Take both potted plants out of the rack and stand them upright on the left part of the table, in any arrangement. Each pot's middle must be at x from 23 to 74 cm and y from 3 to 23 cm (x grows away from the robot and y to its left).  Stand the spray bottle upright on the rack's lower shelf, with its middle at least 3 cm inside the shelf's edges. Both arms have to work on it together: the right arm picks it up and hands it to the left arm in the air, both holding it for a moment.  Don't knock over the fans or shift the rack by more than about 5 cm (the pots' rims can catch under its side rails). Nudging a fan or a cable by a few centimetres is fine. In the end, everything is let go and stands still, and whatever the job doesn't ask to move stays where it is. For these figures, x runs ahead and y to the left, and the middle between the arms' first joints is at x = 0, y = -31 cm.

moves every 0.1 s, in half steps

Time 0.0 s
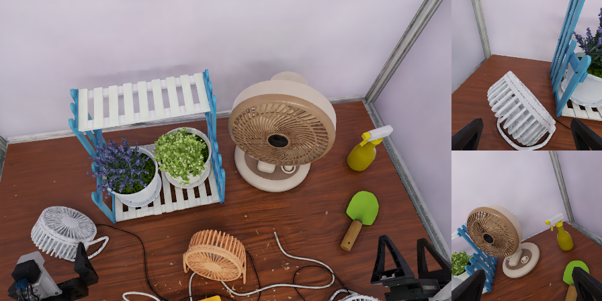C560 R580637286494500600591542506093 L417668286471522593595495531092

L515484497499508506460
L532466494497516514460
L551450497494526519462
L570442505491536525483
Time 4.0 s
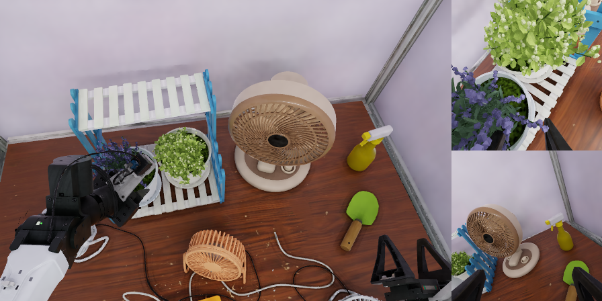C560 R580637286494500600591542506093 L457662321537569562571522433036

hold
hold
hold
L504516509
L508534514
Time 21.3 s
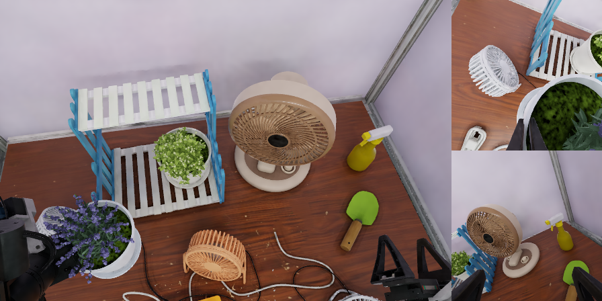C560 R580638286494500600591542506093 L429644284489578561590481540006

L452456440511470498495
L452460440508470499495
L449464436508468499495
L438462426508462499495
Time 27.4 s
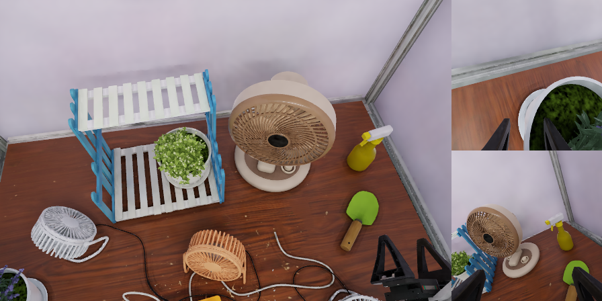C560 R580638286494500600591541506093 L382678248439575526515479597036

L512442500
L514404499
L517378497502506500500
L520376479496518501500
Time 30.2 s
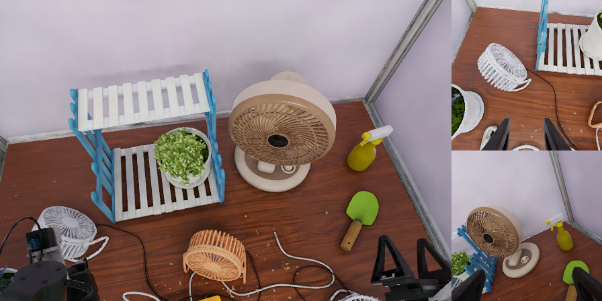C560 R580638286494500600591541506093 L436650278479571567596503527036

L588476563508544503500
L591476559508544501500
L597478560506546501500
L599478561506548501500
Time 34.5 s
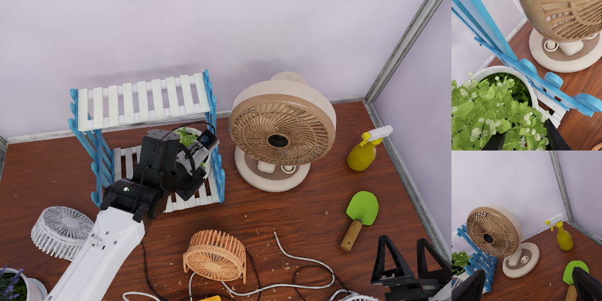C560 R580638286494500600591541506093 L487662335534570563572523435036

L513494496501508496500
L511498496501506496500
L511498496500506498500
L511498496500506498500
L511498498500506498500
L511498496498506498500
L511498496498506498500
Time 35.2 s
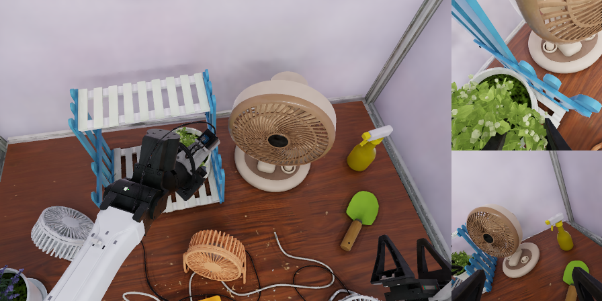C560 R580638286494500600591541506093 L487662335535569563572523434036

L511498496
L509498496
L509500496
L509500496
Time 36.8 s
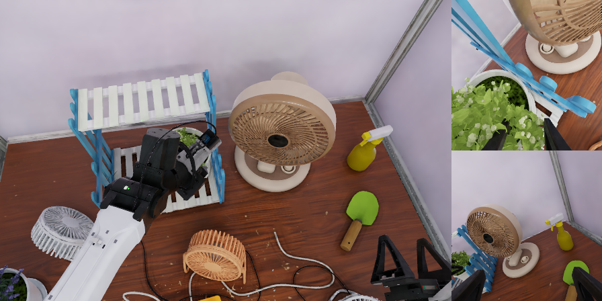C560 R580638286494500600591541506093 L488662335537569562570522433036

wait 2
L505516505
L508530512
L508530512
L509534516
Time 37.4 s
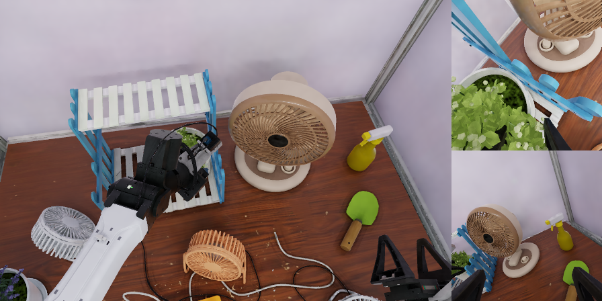C560 R580638286494500600591541506093 L489665335537571560570521432036

L509526518
L509522518507498497500
L509520518507498497500
L508520514
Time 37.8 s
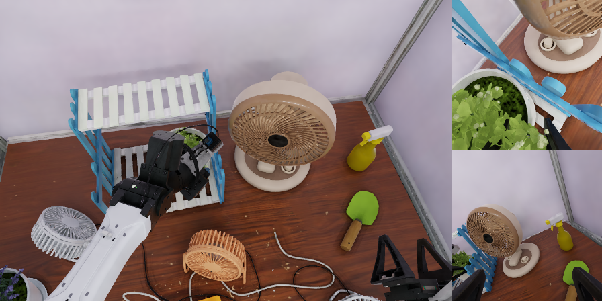C560 R580638286494500600591541506093 L489668337537570561570522432036

L508522514
L508526512
L508528510
L509524508
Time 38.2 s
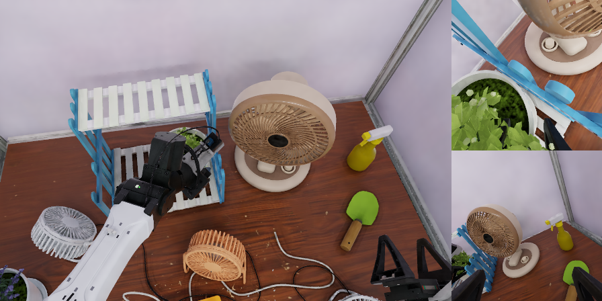C560 R580638286494500600591541506093 L490671339537569562570522432036

L507518505
L506512503
L506510501
L506512501
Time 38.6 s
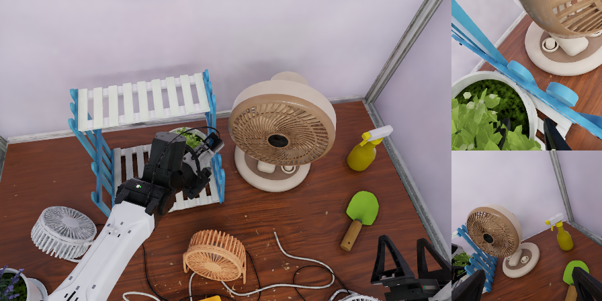C560 R580638286494500600591541506093 L490671339537569562570522433036

L506512501
L506512501
L506512501
L506512501
L506512501
L506512501
L504512499
L504510499
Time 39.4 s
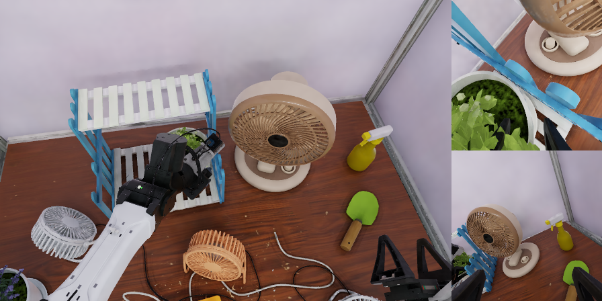C560 R580638286494500600591541506093 L490672339538569562570522432036

L502504500
hold
hold
hold
L500500500500498500464
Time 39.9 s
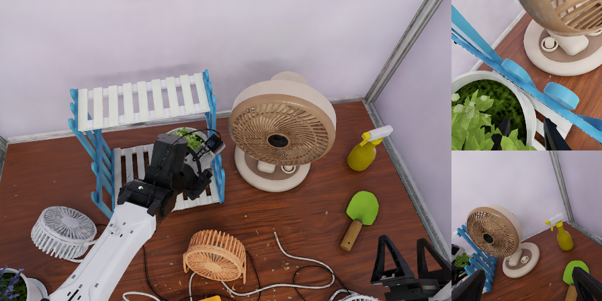C560 R580638286494500600591541506093 L491673339538569562570522433025

L500500500500498500464
L500500500500498502485
L503502496498500500495
L503502496498500500495
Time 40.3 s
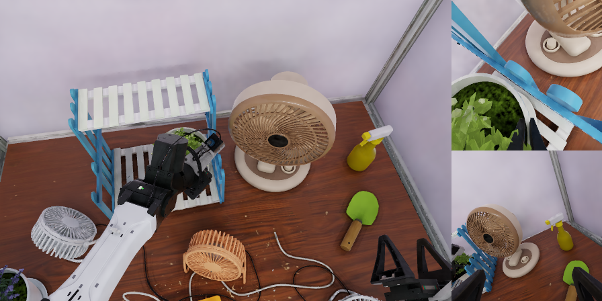C560 R580638286494500600591541506093 L490672340537568563571523433005

L503502496498500500495
L492480486
L482458476498498500495
L476434443498486500495
L470412407498474500495
L469404391500466500495
L475394402506462499495
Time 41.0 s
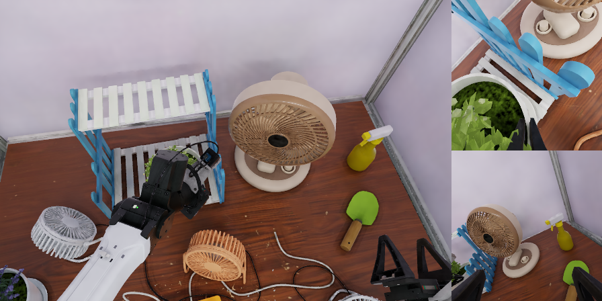C560 R580638286494500600591541506093 L488671325530575559576518438005

L476390422515462497495
L475396459521468498495
L464398461523466498495
L457400456523462498495
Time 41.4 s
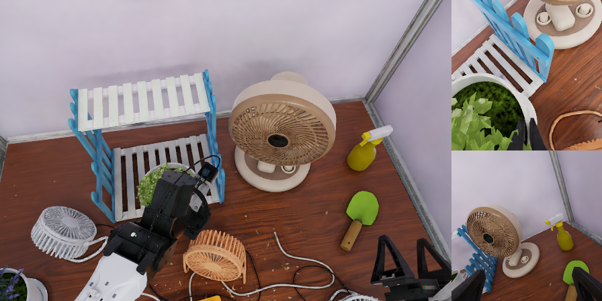C560 R580638286494500600591541506093 L486666314521576562584518449005

L455400437522460500495
L464402455523468498495
L457398456523468498495
L449402454522464500495
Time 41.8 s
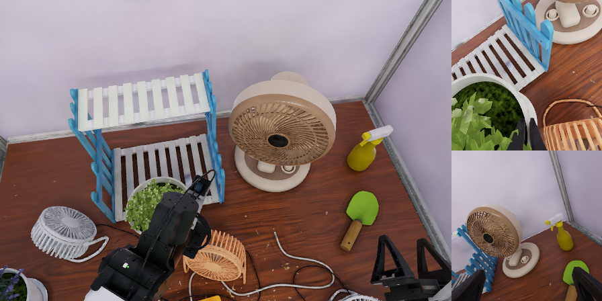C560 R580638286494500600591541506093 L484661305514575565589519459005

L438408438518460501495
L448416450518466501495
L426402450518464501495
L404392446518460503495
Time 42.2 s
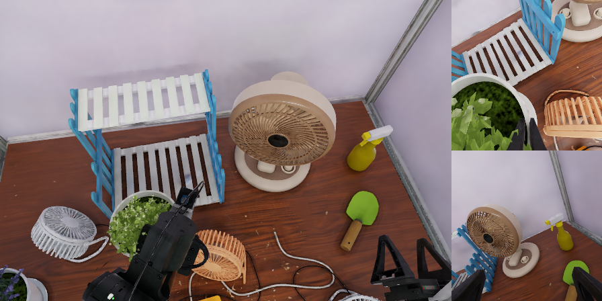C560 R580638286494500600591541506093 L478654295503574568594520474005

L376378453515462505495
L396392471515470505495
L386388487515474505495
L382384513515484505495
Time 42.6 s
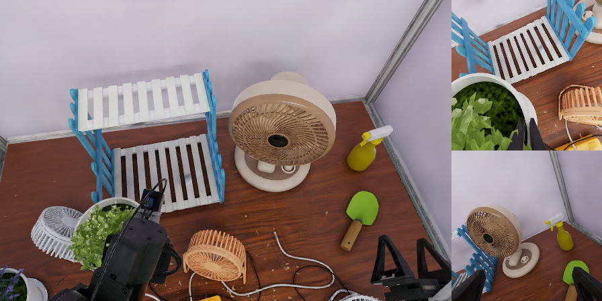C560 R580638286494500600591541506093 L465645291494574567597520486005

L371372527515492505495
L403384521515498505495
L416390525515508505495
L421402532509516506495
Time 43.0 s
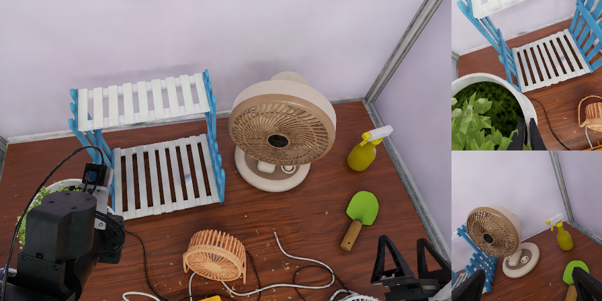C560 R580638286494500600591541506093 L449632296491572569598520492005

L415408539507516505495
L411408541511514508495
L431414530511518508495
L461430515509518506495
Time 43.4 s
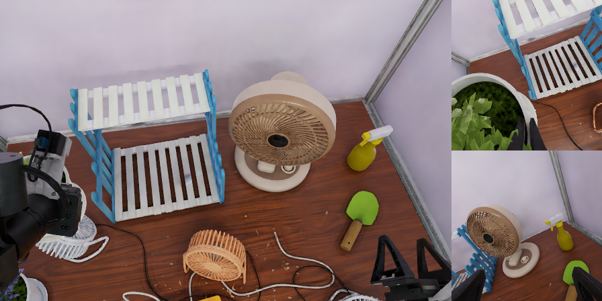C560 R580638286494500600591541506093 L435624304493572569598519490005

L460438521511518506495
L446444527511516506495
L430440538511516506495
L426452547515516507495
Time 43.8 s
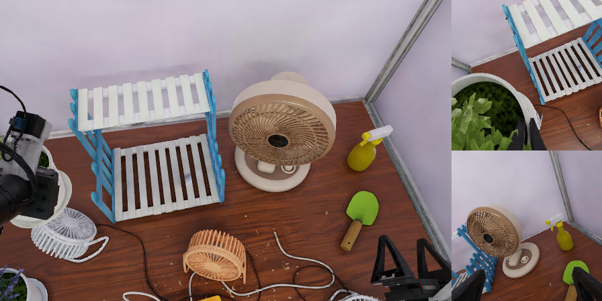C560 R580638286494500600591541506093 L426622310497573568597518485005

L434466549515520507495
L444480549515522507495
L463470538517520507495
L471478537519520508495
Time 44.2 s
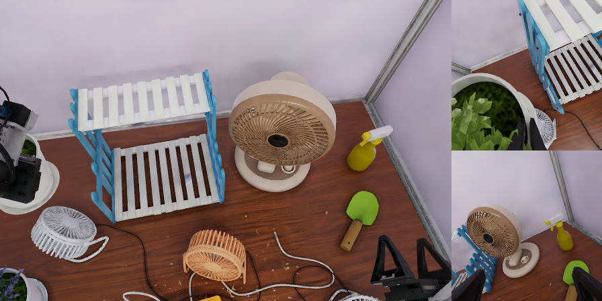C560 R580638286494500600591541506093 L417628317501576565597516480005

L474482540521520508495
L470492553525520509495
L469488547523516508495
L471502549523516510495
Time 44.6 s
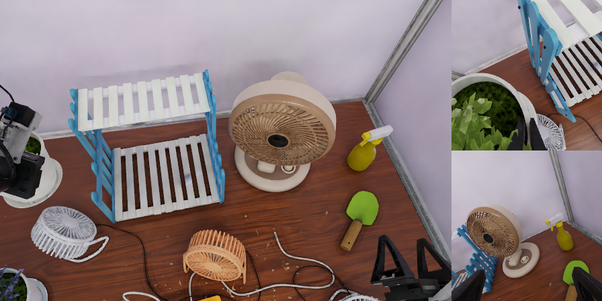C560 R580638286494500600591541506093 L414635322506576565595515474005

L474506550523516508495
L474514554525518509495
L477498549525514509495
L474500550525514509495
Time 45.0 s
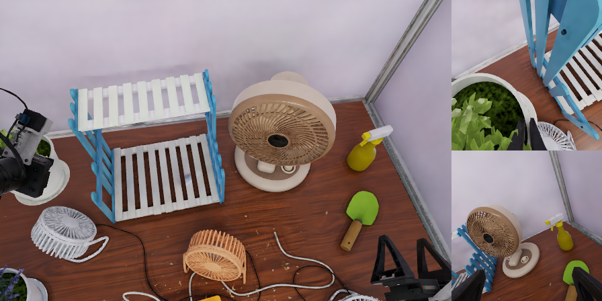C560 R580638286494500600591541506093 L412646327510577564594514469005

L472500554527514509495
L471506560527516509495
L473496550525514509495
L473504548525514509495
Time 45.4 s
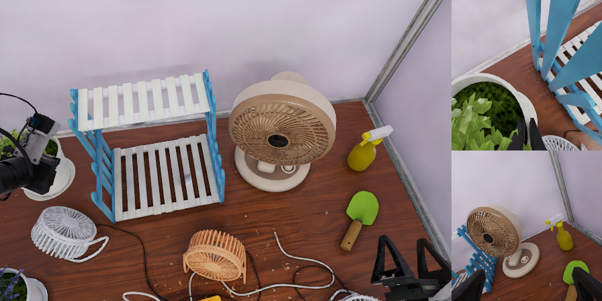C560 R580638286494500600591541506093 L410656333512576564593514465005

L475506548525516509495
L474508552525516509495
L474518550525514509495
L476518542525512509495
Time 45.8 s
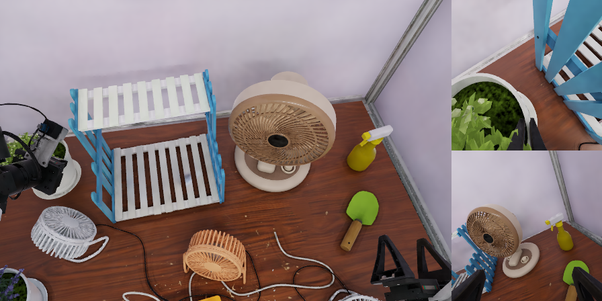C560 R580638286494500600591541506093 L408668337515576563591514461005

L479500535525512509495
L480486533527510509495
L482476533527508509495
L483474527527508509495
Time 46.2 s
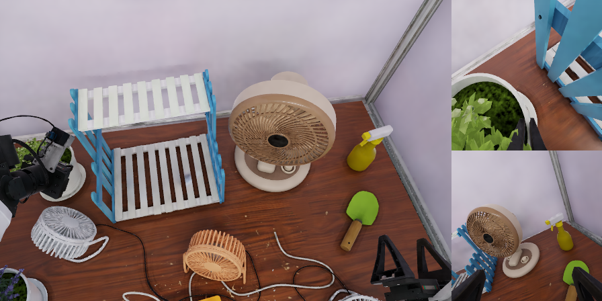C560 R580638286494500600591541506093 L408675338516575564590515460005

L483472523523506508495
L484478519519506506495
L487480514515506505495
L488486512515506505495
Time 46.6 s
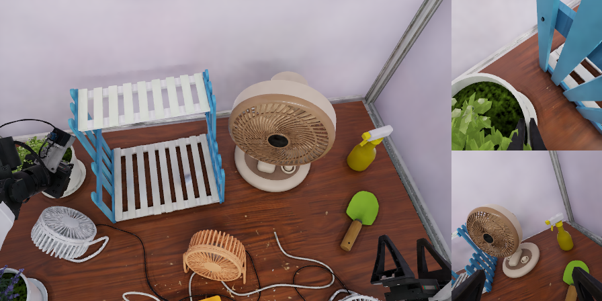C560 R580638286494500600591541506093 L407676340515573567590518459005

L488490512514504503495
L488494508512504502495
L489496506510504502495
L489496504508504501495
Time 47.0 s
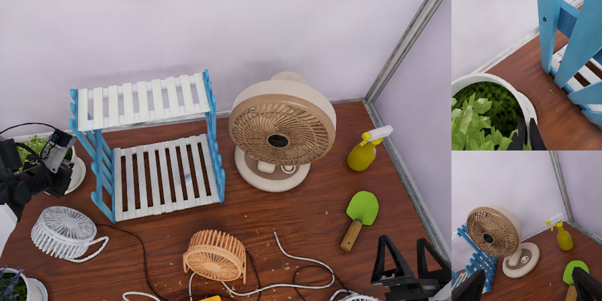C560 R580638286494500600591541506093 L407677341515571569589521459005

L489494502506504499495
L492492501
L492492501
L492492501
L492492501
L492492501
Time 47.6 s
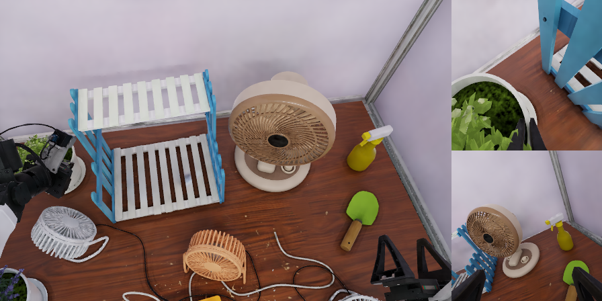C560 R580638286494500600591541506093 L407677341515570569589521459005

L492494501
L494494501
L496496501
L498496502
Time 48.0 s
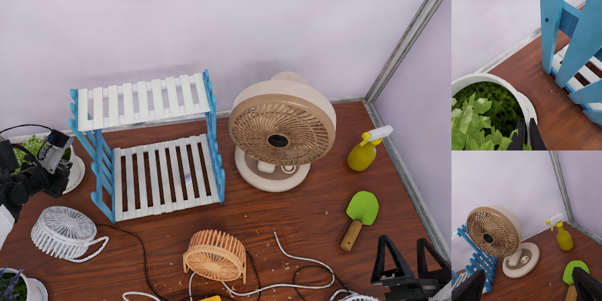C560 R580638286494500600591541506093 L406676341517569570589521458005

L498496502
L498496502
L498496502
L498496502
L498496502
L498496502
L498496502
L498496502
hold
R504502513492502501463 L498496502502498502531
R507502528482504501463 L498494502502498502531
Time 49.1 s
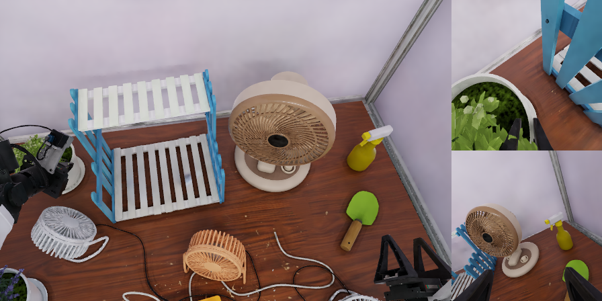C560 R580638286494501600591541505076 L406676341517569571588521458013

R512502547471508501480 L500494500500498502522
R512496555465508502500 L501496494
R512496557463508503500 L500470488
R513500559460510505500 L501440484
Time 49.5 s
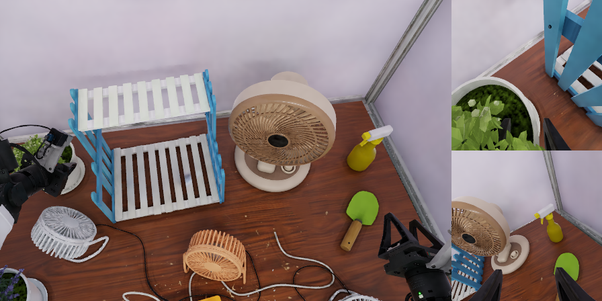C560 R583639297500522597591540491057 L405675342516568572588523459035

R509502540471508505500 L501436484
R510506536473508505500 L504416476496500497500
R514510535471508505500 L508408465495500495500
R515498537473510503500 L512398459497502493500
